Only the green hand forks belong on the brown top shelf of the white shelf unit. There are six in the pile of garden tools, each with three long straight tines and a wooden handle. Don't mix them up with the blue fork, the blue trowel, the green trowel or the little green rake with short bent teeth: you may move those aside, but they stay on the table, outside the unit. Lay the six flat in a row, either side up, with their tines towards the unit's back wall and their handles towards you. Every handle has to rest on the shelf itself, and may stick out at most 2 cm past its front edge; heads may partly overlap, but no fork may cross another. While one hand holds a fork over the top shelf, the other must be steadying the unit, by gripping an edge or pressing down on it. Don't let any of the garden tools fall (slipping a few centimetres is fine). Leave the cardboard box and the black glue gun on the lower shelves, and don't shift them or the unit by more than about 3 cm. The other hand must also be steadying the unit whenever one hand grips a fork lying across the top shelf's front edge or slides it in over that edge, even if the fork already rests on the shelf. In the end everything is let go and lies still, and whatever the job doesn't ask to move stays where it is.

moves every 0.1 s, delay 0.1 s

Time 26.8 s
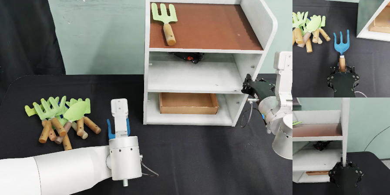C547 R582628393500521598600500500011e622641266 L489674351491585552599500517023e431589279

L500509499
L500509499
L501508499
L501505500
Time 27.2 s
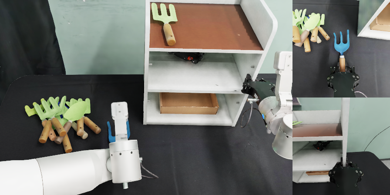C547 R582628393500521598600500500011e622641266 L488677350491585552599500517023e431590279

L501502500
hold
hold
L500501499500500500514
L500500499500500500512
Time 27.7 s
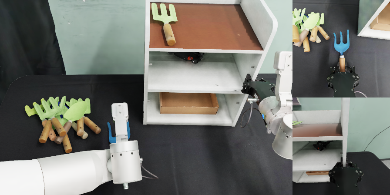C547 R582628393500521598600500500011e622641266 L489678351491585552599501517023e432590279

L500500499500500500511
L500500499
L498477500
L497454500500499500500
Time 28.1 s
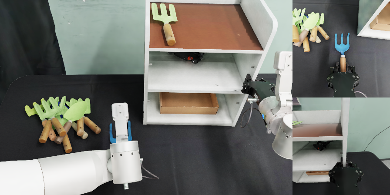C547 R582628393500521598600500500011e622641266 L489677350491585551599501517034e431589278

L479448511504494499500
L462457516506490499500
L457472516505489500500
L464480515504491500500
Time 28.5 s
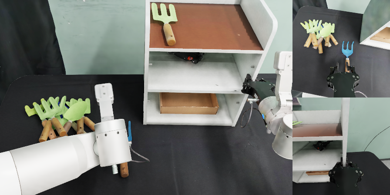C547 R582628393500521598600500500011e622641266 L479660353486584553596499526034e427583273

L467484514503492500500
L477488511502494500500
L477491513503494499500
L472493515503493499500
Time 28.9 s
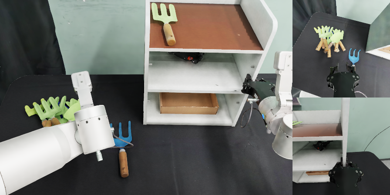C547 R582628393500521598600500500011e622641266 L468655358481582555593497536034e425580268

L464493517503491500500
L476494513502494500500
L477498514503494500500
L472501517503494499500
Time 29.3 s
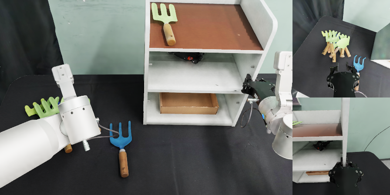C547 R582628393500521598600500500011e622641266 L457653363476580555589496545034e424579267

L468502518503493500500
L477501512502494500500
L483503510501495500500
L484505510501496499500
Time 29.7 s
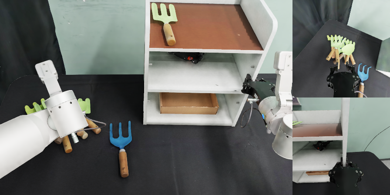C547 R582628393500521598600500500011e622641266 L447654369472578556586494551034e425579267

L485505510502497499500
L487504507501497500500
L490503506501497500500
L493502505
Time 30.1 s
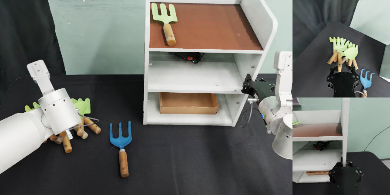C547 R582628393500521598600500500011e622641266 L441656372470577556583492556034e425580269

L494502504
L494502504500499500500
L494502504500498500500
L494502504
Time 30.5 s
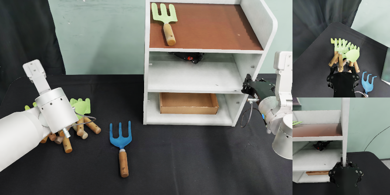C547 R582628393500521598600500501011e622641266 L438657374469577555582492557034e425580269

L496501503
hold
hold
hold
